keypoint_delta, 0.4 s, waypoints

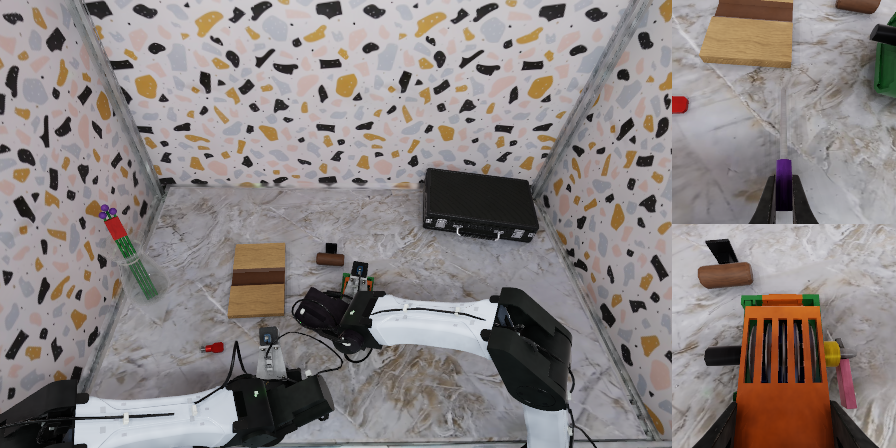R 60 762 430, 11 72 68, 98 1 -17, 62. L -92 783 302, -5 67 74, 99 -6 12, 11. Camera 848, 2 75 66, 100 -3 0

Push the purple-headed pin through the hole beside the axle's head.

R500500500540500493460499507 L461424567547513474569516485
